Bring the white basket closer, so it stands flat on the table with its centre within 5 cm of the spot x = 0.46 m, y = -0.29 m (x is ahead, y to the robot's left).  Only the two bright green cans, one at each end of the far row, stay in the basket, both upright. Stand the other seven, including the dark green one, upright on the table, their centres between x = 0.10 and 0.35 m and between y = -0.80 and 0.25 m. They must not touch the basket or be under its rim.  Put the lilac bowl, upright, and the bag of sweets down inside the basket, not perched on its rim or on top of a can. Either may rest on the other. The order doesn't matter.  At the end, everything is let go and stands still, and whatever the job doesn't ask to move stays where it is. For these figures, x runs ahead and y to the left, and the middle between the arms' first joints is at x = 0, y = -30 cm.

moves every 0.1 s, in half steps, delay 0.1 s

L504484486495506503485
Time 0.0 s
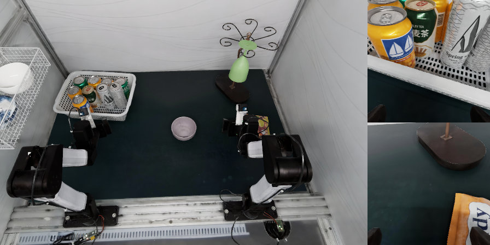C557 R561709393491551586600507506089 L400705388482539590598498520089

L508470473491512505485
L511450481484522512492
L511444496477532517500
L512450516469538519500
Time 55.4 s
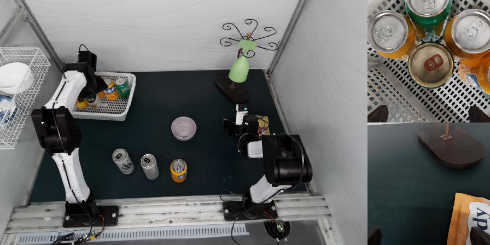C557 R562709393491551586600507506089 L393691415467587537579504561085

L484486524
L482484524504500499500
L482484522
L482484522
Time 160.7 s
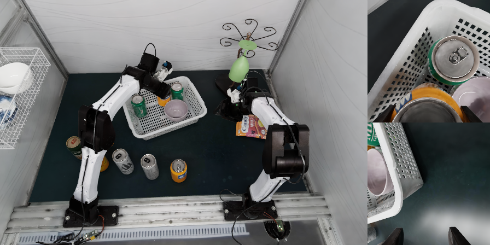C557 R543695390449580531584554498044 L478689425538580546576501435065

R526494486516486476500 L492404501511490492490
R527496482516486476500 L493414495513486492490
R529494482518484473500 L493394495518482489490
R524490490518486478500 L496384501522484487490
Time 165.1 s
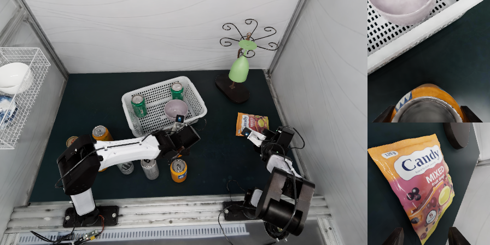C557 R589707372507557582541424549044 L494703361510579561597505477065

R516472515532468464500 L497500522511490494490
R510468514530470466500 L497500522511490494490
R510466514529474468500 L497498520511490494490
R509476507527476472500 L497500520511490494490
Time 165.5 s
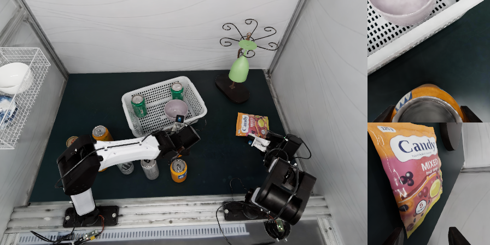C557 R593707371506548588526414545044 L494703361510579561597505477065

R509482505522480475500 L497500520511490494490
R503478509519482483500 L497500520511490494490
R503476509519482483500 L499500520511490494490
R503480507517484482500 L497498522511490494490
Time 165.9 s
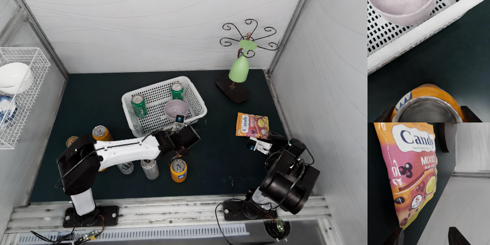C557 R596706371504540592513409539044 L494703361510579561597505477065

R506486503515484482500 L497500520511490494490
R502488502515484484500 L497500520511492494490
R499486504512488488500 L497500520511492494490
R493486505509490491500 L497500520509492493490
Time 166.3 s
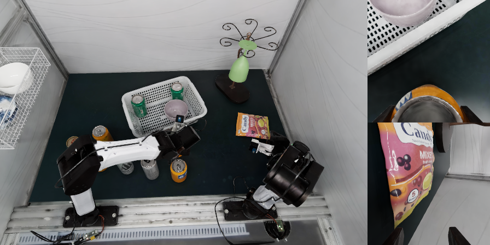C557 R598707370503536593506407535044 L494703361510578562597505478065

R491484507507492495500 L497500518509492493490
R491488505507492497500 L497500518509492493490
R493490505504494499500 L497500518509492493490
R493490505504494499500 L497500518509492495490
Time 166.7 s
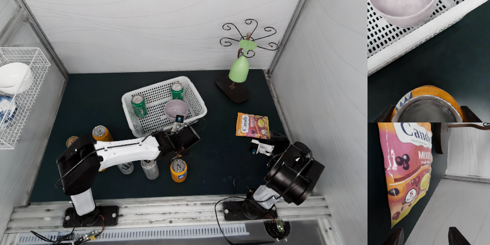C557 R597706371502534594503406534044 L494703361510578562597505478065

R493492503 L497500518507492495490
R493492503 L496500516507492497490
R493492503 L494500513505492497490
R493492503 L494500513505492497490
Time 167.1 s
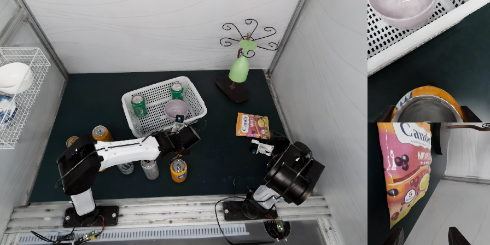C557 R597706371502534594503406534044 L495703362511577563598504478065

R493492503 L494500513505494497490
R495494503 L494500513507494497490
R497494504 L494500513507494497490
R500494502 L494500513505494497490
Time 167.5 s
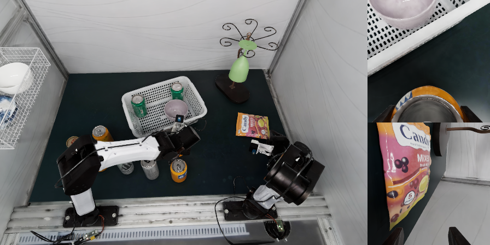C557 R597705371500533594503406533044 L495703362511577563598504479065

R500494502 L494500513505494497490
R500494502 L494500513507494497490
R502496502 L494500513507494497490
R502496502 L494500513505494497490
R502494502 L494500513505494497490
R502494502 L494500513507494497490
R502496502 L494500513507494497490
R502496502 L494500513507494497490
R510524498 L494500513505494497490
R517552495 L494500513505494497490
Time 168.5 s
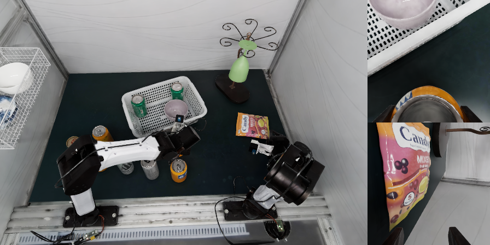C557 R597705371500533594503406533044 L495703362511577563598504479065

R522574491502498498500 L494500513505494497490
R521566495507496495500 L494500513504494499490
R515522521512494488500 L494500513505494497490
R505514531505500493500 L494500513505494497490
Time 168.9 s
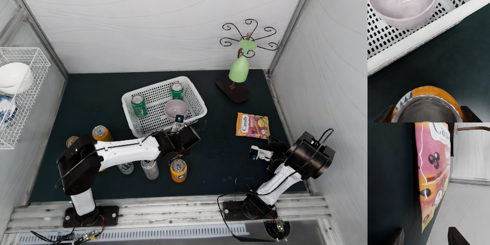C557 R599716370497530595502405530043 L495703362511577563598504479065

R500514536496506497500 L494500513505494497490
R496516540493506503500 L494500513505494497490
R500518528493508505500 L494500513504494499490
R504518525493508505500 L494500513505494497490
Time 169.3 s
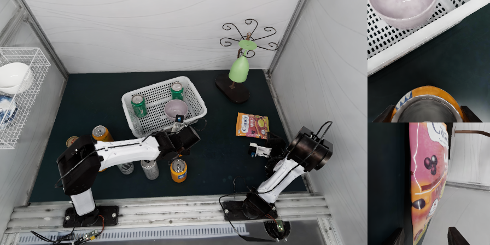C557 R598716376497529596498404529043 L495703362511577563598504479065

R503518523493508505500 L494500513505494497490
R500518524493508505500 L494500513505494497490
R501518520493508507500 L494500513504494499490
R504508513493508507500 L494500513505494497490
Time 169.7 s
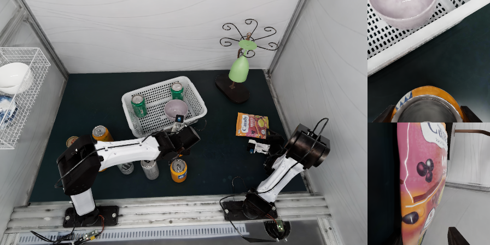C557 R598716379497529596498404529043 L495703362511577563598504479065

R505496507493506507500 L494500513505494497490
R504496503493506507500 L494500513505494497490
R504498503493506505500 L494500513504494499490
R501504504495504503500 L494500513505494497490
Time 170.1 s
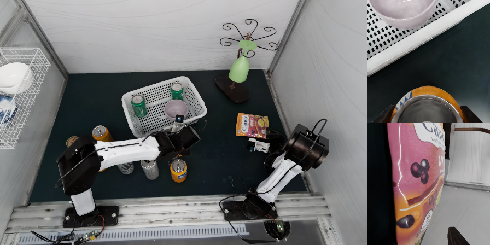C557 R598715379498530595500405530043 L495703362511577563598504479065

R501504504495504503500 L494500513504494499490
R501502504 L494500513504494499490
R503500507 L494500513504494499490
R503498507 L494500513504494499490
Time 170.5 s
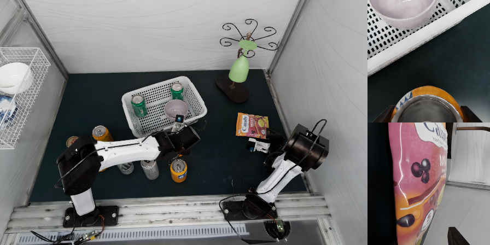C557 R598716379498532595501405532043 L495703362511577563598504479065

R503498507 L494500513505494497490
R503498507 L494500513504494499490
R503498507 L495500509504496499490
R503496507 L493500507
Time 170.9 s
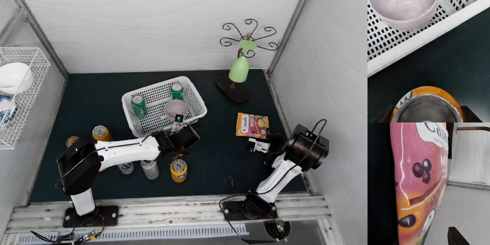C557 R598716379498532595501405532043 L495703363511576564598502480065

R503498507 L493500505
R503498507 L493500505
R503498507 L493500505
R503496507 L493500505
R503496507 L493500505
R503496507 L493500505
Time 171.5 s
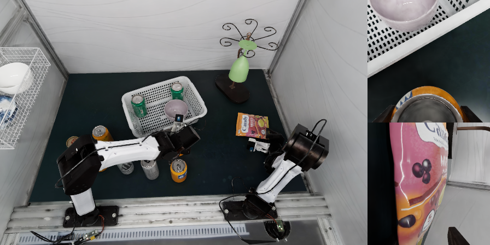C557 R598716379499532595501405532043 L495703363511576564598502480065

R503498507 L493500505
R503498507 L493500505
R503498505 L493500505
R502498502 L493500505
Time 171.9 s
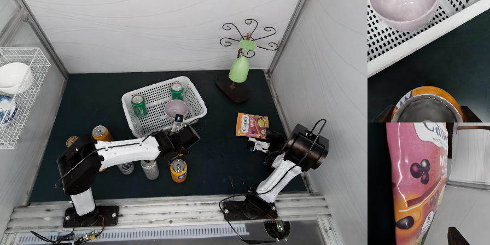C557 R598716380499532595501405532043 L495703363511576564598502480065

R502498502 L493500505
L493500505
R502498502 L493500505
R502498502 L493500505
R502498502 L493500505
L493500505
L493500505
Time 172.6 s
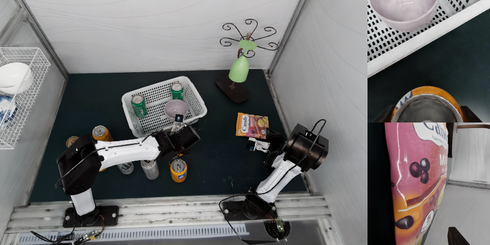C557 R598716380499533595502405533043 L495703363511576564598502480065

L493500505
R500498502502500500460 L495500503502496502521
R500498502502500500460 L496500501502496502521
R500498502502500500478 L496500499502498502516
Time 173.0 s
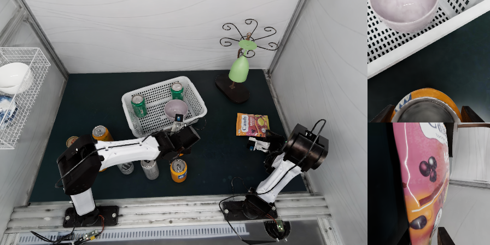C557 R599716380500533594502406533011 L496702364512574566598500481085

R500496502502500500490 L491504491497500506500
R500496502502498498490 L486480474497502508500
R500496502502498498490 L480456458495502509500
R500494502 L479444452494502511500
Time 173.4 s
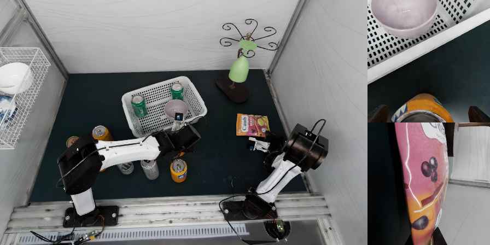C557 R599716380500533594503406533011 L495702364512573567599500483085

R491456495500496498490 L453414448495494509500
R484416487499492496490 L431394449497488506500
R469398491497488493490 L403408459497482508500
R452418495493486495490 L391432469496478510500
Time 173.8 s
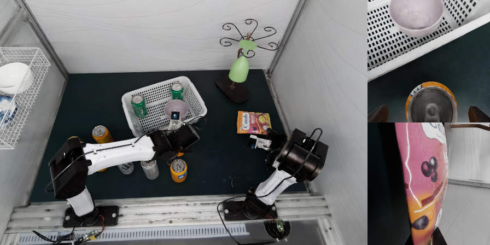C557 R598706379501531595499405531011 L492692360510573567599499487085

R440458497479484503490 L390460477494476511500
R452494495477488507490 L408484478492482515500
R460484496479490503490 L404492479489482517500
R459470502482490497490 L400488478490482515500
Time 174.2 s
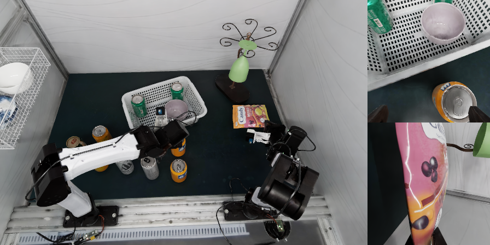C557 R590694380494535593495406535011 L480684359503573569600497499085

R450446506485486494490 L388482479492478513500
R465450507491488495490 L406482479494484511500
R467452505489490494490 L408482478494484511500
R461460504485490494490 L406486477492482513500
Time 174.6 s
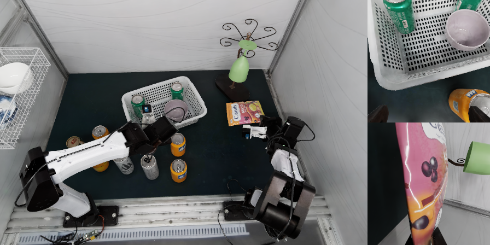C557 R583686381489539591490408538011 L470682360496573569600497509085

R448446506487486492490 L392484477490478513500
R463448506493490493490 L411486476490484513500
R461452506493490493490 L409486474490484513500
R452458507489490492490 L405488473490484513500
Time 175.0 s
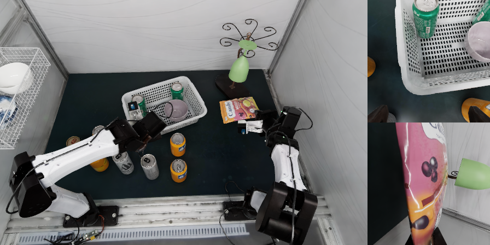C557 R575678382484545588485411543010 L458679361489573568598496520085

R437450513489486490490 L393486473490480515500
R456454511495490491490 L411488472490486513500
R453466513493492491490 L423488472490488513500
R448478512491492493490 L426494470488490512500
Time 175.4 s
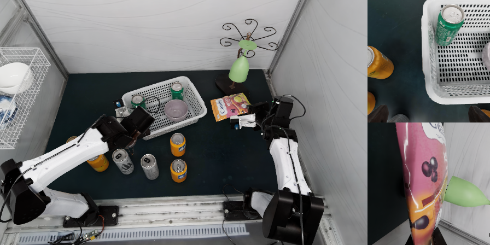C557 R565671383479550584478414546010 L447676361482573566595496531085

R427476517489488492490 L419492471488488512500
R449478518495492495490 L434494469488492512500
R450486521495496495490 L455496467488498512500
R446494522493496495490 L473502465486502512500
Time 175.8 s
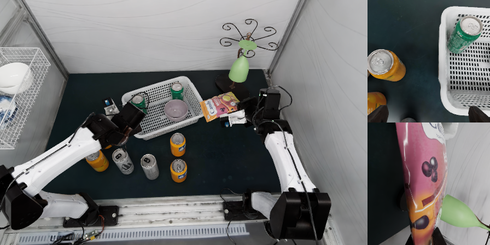C557 R554669384475555579471417548010 L440675362477572565592496538085

R425492527493492493490 L477504468486504512500
R445488526497494495490 L477504468488504512500
R449486527499496496490 L478502470488504510500
R443488528497496495490 L478502470488504510500
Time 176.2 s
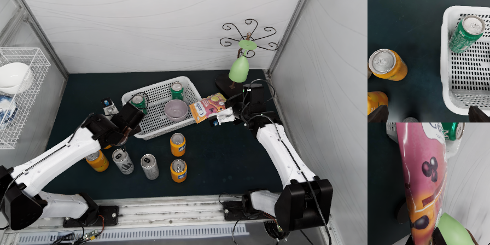C557 R543670386472560575465421551010 L440675361476573564592497538085

R422488530495492495491 L478502470488504510500
R439490527496494497491 L478502470488504510500
R443490528497496495491 L478502470488504510500
R439492527497494495491 L480502473488504510500
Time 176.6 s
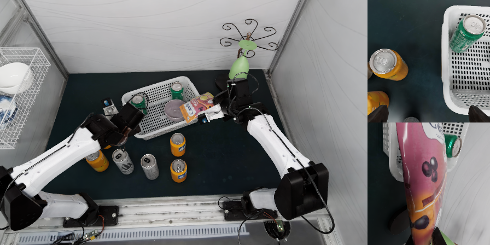C557 R532669388470564570459425552010 L439675361476573564593497538085

R420492530497490495491 L485504477491504509500
R437492525498492498491 L491506482491502507500
R439494525496494497491 L494506487493502505500
R435494526495494495491 L494506489493502505500
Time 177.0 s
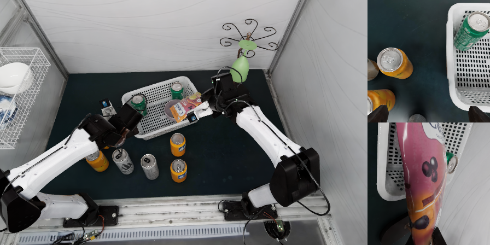C557 R520669390468568566453428552010 L438675359475574563593500537085

R416492531495490495491 L496504489495502503500
R435496524496492497491 L496504489495502503500
R438502521494494497491 L496504489495502503500
R436504522495494495491 L495504491495502503500
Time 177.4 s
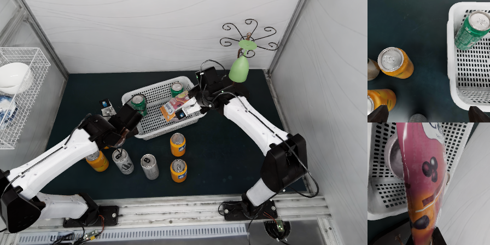C557 R509669392466571561448432551010 L437675359475574563593500537085

R415502527495492495491 L497504491495502503500
R432504522496494497491 L497504491
R436512520492492497491 L497504491
R436518520491492495491 L497504493
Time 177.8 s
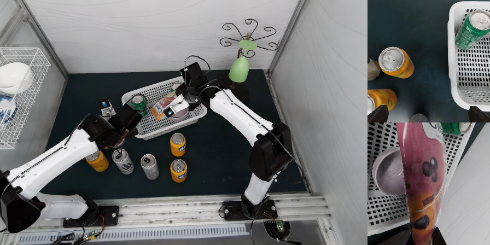C557 R498669395465574558444434550010 L437675358475574562593501537085

R419518528491488495491 L497504493
R434520518493490495491 L499504494
R441538513491488495491 L499502494
R446552512489488492491 L499504494
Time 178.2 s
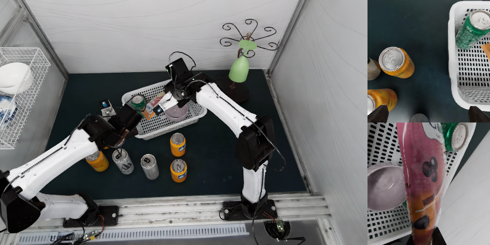C557 R487670397464577553440437549010 L437675358474574562593501537085

R441558517489486492491 L499504494
R448572512493488495491 L499502494
R465574507494490497491 L499502494
R477566507498494500491 L499502494
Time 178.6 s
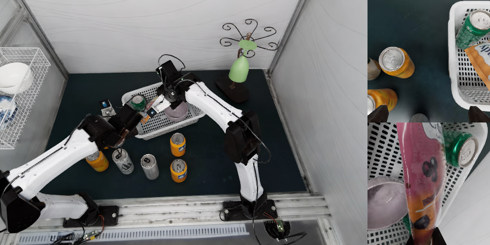C557 R480680398466581547435443550010 L437675358474574562593501537085

R478552513 L499502494
R478550513501496504491 L499502494
R480548513501496504491 L499502496
R482548511
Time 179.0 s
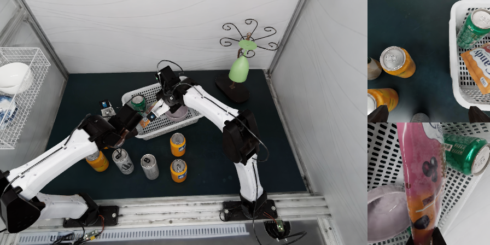C557 R479685398466582547434444550010 L437675358474574561593502537085

R484542512
R484540512501496504491
R484540512
R484540510
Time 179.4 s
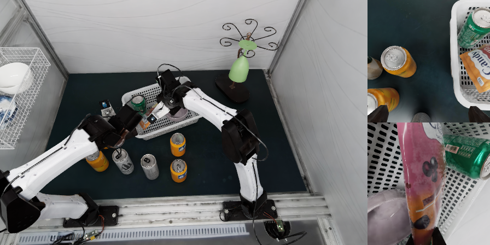C557 R479688398466581547434444550010 L437675358474574561593503537085

R484540510
R484534510
R484530510
R487526508
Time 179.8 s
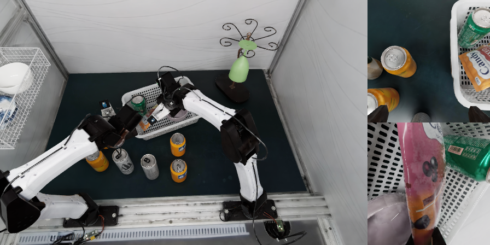C557 R479690399465581547435443550010 L437675358474575561593503537085

R487524506
R487526506
R489526506
R487524506
R489524506
R489524506
R489524506
R489524506
R489524506
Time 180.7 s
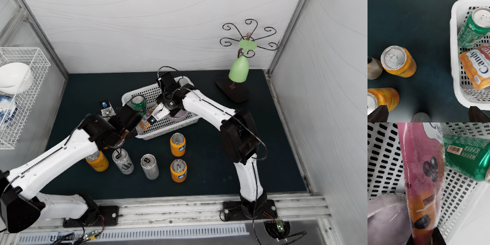C557 R478691399465581548435443550009 L437675358474575561593503537085

R489522504
R492518501
R494514499
R496510497
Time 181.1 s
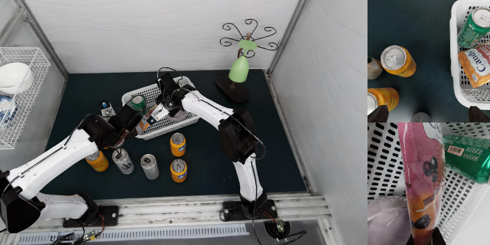C557 R478692400465580548435442549009 L437675358474575561593503537085

R496510497
R496510497
R496510497
R496508497
R496508497
R496508497
R496508497
R496508497
R496508497
R498508498
R499506496
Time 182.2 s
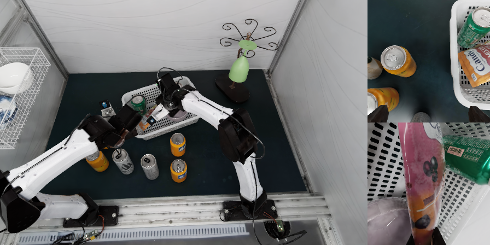C557 R477693400464580548435442549009 L437675358474575561593503537085

R499504496
R497504493
R497504495
R497504493
R498502500498498500522
R497498504498498500522
R497498504498498500516
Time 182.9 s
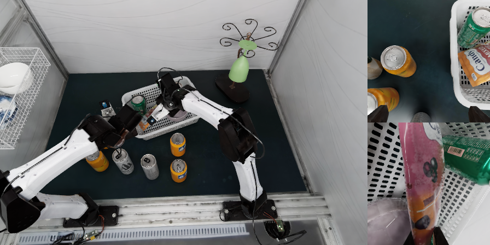C557 R477693400464580547435442549021 L437675358474575561593503537085

R501490506
R510460500
R517438493
R525418482
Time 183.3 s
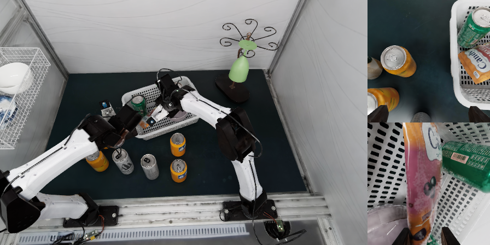C557 R476694400463581545434443549030 L437675358474575561593503537085

R535400473
R539378468506504499500
R542370466506504501500
R544380464504504499500
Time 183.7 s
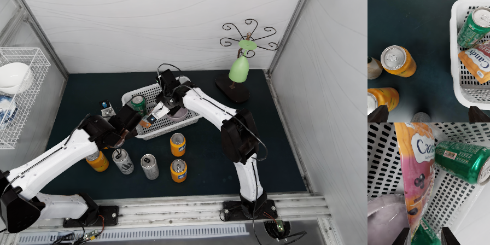C557 R478683397462580545435442548030 L437675358474575561593503537085

R547396461
R541432468499504494500
R537456473499504494500
R529472480499504494500
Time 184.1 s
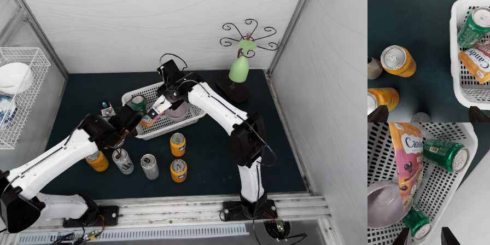C557 R480673394461580546435441548030 L437675358474575561593503537085

R526476486501504494500
R524472488
R524470490
R522470491505504497500
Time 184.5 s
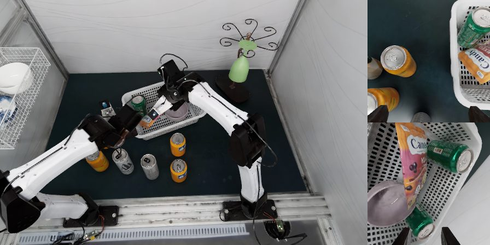C557 R481674393462581544434443549030 L437675358474575561593503537085

R522470491504504499500
R522470491505504497500
R522470491505504497500
R522470491504504499500
R522470491504504499500
R522470491505504497500
R522470491505504497500
R522470491505504497500
R522470491505504497500
R522470491505504497500
R521470493504504499500
R517476497
